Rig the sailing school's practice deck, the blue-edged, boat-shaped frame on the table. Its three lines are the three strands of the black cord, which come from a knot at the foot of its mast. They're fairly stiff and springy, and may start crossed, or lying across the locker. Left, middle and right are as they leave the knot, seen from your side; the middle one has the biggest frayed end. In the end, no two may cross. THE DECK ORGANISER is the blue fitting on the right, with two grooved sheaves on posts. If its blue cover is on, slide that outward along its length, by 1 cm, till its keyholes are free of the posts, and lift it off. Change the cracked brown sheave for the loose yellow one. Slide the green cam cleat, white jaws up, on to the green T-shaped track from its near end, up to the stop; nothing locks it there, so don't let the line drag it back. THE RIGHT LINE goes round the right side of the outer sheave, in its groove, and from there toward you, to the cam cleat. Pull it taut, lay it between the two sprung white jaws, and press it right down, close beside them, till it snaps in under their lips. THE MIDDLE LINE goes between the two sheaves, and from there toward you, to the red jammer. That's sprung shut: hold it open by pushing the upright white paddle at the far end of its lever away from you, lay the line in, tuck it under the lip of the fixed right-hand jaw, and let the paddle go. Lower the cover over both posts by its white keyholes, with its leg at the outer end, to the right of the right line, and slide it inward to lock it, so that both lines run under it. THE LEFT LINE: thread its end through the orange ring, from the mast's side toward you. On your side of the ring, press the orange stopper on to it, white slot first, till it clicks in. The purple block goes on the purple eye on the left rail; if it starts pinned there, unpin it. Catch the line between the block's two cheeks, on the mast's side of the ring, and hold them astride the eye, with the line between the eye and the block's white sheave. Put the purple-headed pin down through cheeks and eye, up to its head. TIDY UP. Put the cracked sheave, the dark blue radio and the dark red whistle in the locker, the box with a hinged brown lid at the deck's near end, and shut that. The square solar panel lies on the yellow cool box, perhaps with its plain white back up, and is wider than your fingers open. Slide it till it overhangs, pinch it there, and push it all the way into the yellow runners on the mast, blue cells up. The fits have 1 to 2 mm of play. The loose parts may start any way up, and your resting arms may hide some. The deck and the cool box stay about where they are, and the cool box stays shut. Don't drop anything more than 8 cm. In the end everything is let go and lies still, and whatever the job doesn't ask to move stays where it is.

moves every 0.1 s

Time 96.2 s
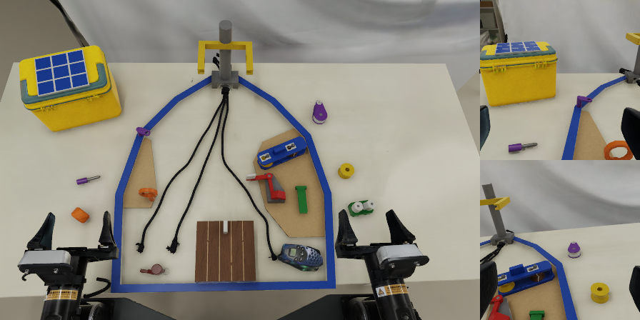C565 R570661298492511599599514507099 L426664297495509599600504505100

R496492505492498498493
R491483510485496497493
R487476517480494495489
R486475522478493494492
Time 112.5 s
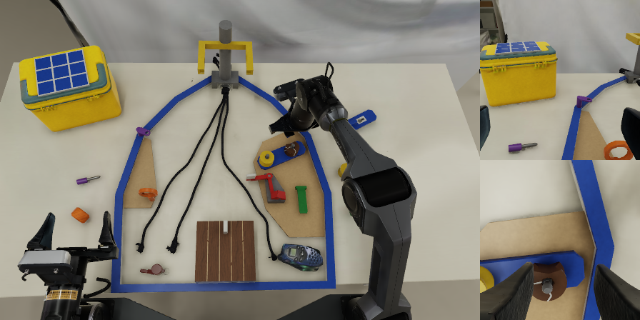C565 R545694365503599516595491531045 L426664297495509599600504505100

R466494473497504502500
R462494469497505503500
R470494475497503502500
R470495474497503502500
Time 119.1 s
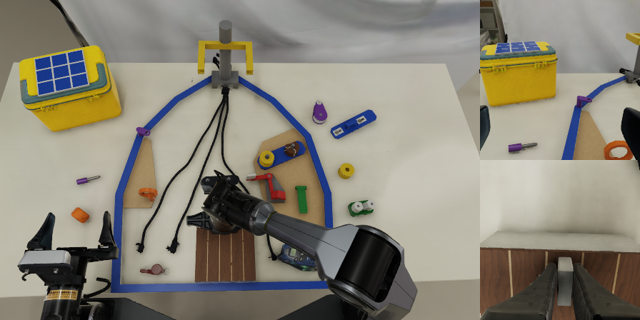C565 R498698300502600505600498503011 L426664297495509599600504505099

R500499501500500500494
R499499501500500501495
R499499501501500501495
R499499501500500501495
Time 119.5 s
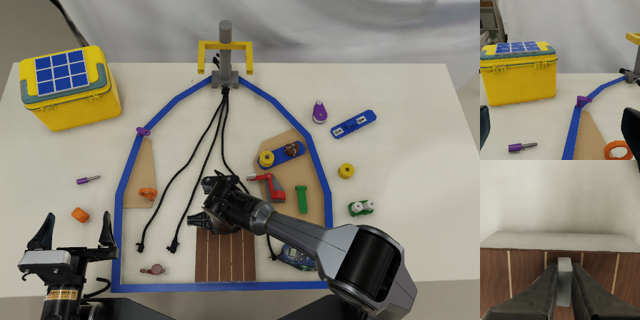C565 R499698300502600505600498503010 L426664297495509599600504505099

R499499501500500501505
hold
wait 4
R499494500503500501500
R499488499505500502500
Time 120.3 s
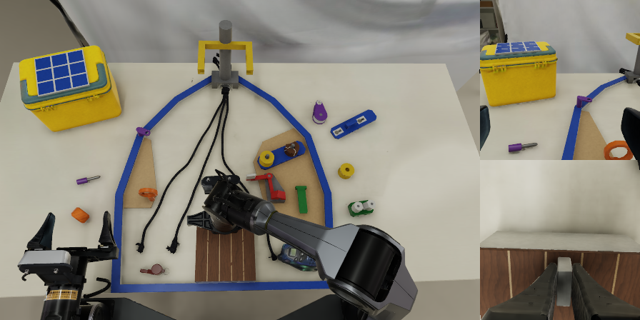C565 R499698300501600505600499503010 L426664297495509599600504505099

R499481497507500503500
R499475495508500504500
R499470492509500504500
R499467490510500505500
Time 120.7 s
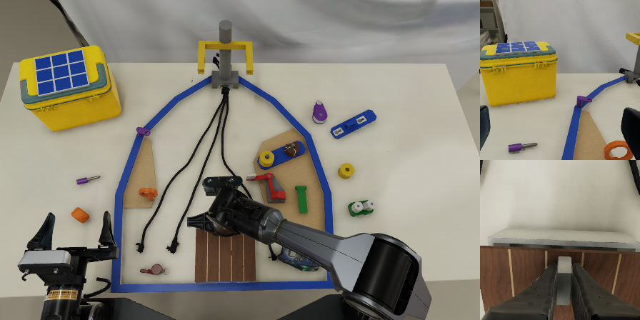C565 R499692298497599513600502503010 L426664297495509599600504505099

R499466486508500507500
R499466483506501508500
R499466480501501510500
R498467476498501511500
